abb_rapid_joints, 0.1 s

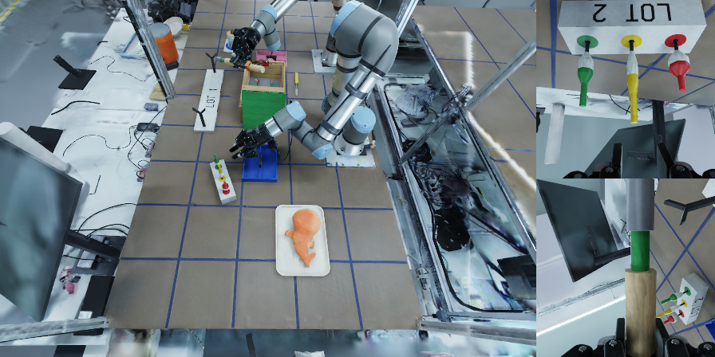R joints 110 -64 101 -197 -54 -266, 597 151 335, 52 80 -29, -39 -9 -92, 24. L joints -51 -102 -135 27 75 -171, 576 578 224, 81 32 -49, -37 93 0, 33. Camera 455 1131 1014, -2 -48 -87, -100 -1 3
T_ROB_R: MoveAbsJ [110.0,-63.9,100.9,-196.9,-53.9,-266.3], vmax, fine, tool0;
T_ROB_R: g_MoveTo 24.4;
T_ROB_L: MoveAbsJ [-50.9,-102.3,-134.8,27.1,75.0,-170.5], vmax, fine, tool0;
T_ROB_L: g_MoveTo 32.7;

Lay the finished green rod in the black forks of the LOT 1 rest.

T_ROB_R: MoveAbsJ [111.2,-59.3,100.7,-214.0,-45.3,-268.9], vmax, fine, tool0;
T_ROB_R: g_MoveTo 0.3;
T_ROB_L: g_MoveTo 32.5;
